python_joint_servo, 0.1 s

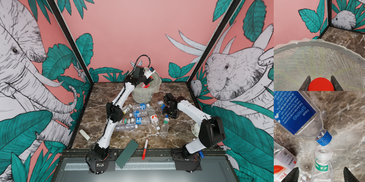R joints 21 91 67 -63 1 44, 271 -207 94, 5 1 -100, -40 -92 -2, 66. L joints -34 140 150 -39 23 21, 539 -71 278, 51 -74 -45, -85 -51 -12, 28. Camera -101 61 890, 63 -1 -78, -1 -100 0
right.servo_j([0.365, 1.586, 1.175, -1.103, 0.018, 0.766])
right.gripper.move(0.066)
left.servo_j([-0.586, 2.438, 2.622, -0.686, 0.398, 0.363])
left.gripper.move(0.028)

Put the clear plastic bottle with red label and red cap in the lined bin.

right.servo_j([0.366, 1.610, 1.152, -1.136, 0.008, 0.769])
right.gripper.move(0.065)
left.servo_j([-0.586, 2.439, 2.638, -0.690, 0.396, 0.363])
left.gripper.move(0.023)
